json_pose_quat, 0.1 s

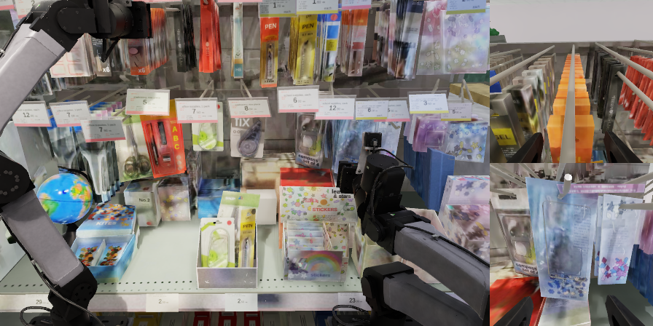R 254 -308 277, 98 -17 10, -17 -99 -1, 70. L 294 203 596, 100 0 -1, 0 -100 0, 59. Camera -517 -37 609, 92 1 -39, 0 -100 -1
{"right": {"position": [0.254, -0.308, 0.277], "rotation": [0.059, 0.667, -0.060, 0.740], "gripper": 0.070}, "left": {"position": [0.294, 0.203, 0.596], "rotation": [0.001, -0.711, -0.001, -0.703], "gripper": 0.059}}

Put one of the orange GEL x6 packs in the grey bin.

{"left": {"gripper": 0.019}}
